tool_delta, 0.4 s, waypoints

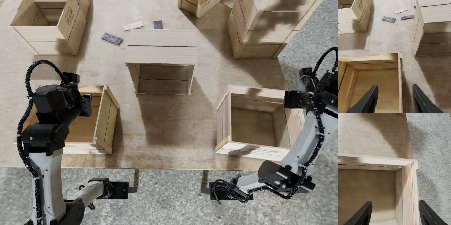R 520 616 346, 30 78 54, 95 -28 -12, 66. L -321 561 318, -5 59 80, 100 10 -1, 49. Camera 952, 0 91 41, 100 0 0

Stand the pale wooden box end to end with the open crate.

R460534530517482506501 L468488483495484497499
